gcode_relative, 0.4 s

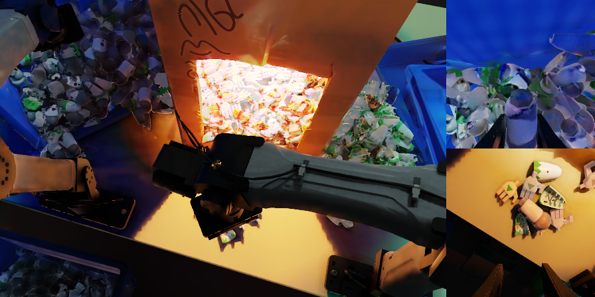R 25 6 118, 0 1 -100, 64 -77 -1, 43. L 300 463 187, 48 50 -72, 68 -73 -6, 32. Camera -113 -30 717, 41 12 -90, 27 -96 0

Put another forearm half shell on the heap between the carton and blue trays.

T1 G91 G1 X-0.4 Y2.5 Z-9.8 A-0.2 B-0.3 C0.3 S42.8
T2 G91 G1 X7.1 Y7.9 Z-3.4 A0.4 B-0.8 C0.6 S27.7
